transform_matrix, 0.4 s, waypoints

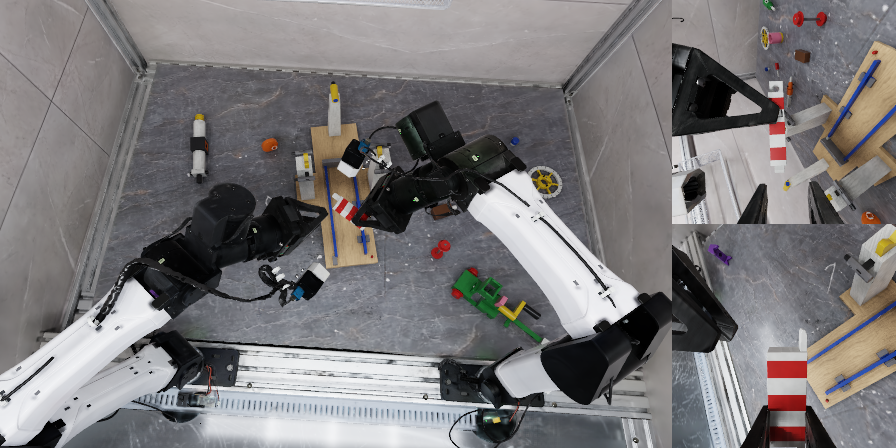R 264 -20 220, -8 63 -77, 85 -36 -38, 23. L 245 57 241, 48 -72 -49, -23 44 -87, 28. Camera 23 20 829, 34 1 -94, 6 -100 1
right matrix: 0.522 0.849 -0.079 0.264 0.686 -0.362 0.631 -0.020 0.508 -0.384 -0.771 0.220; gripper: 0.023
left matrix: -0.845 -0.225 0.485 0.245 -0.532 0.438 -0.725 0.057 -0.049 -0.870 -0.490 0.241; gripper: 0.028

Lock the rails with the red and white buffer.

right gripper: 0.010
left matrix: -0.844 -0.210 0.493 0.249 -0.533 0.421 -0.734 0.052 -0.054 -0.882 -0.467 0.248
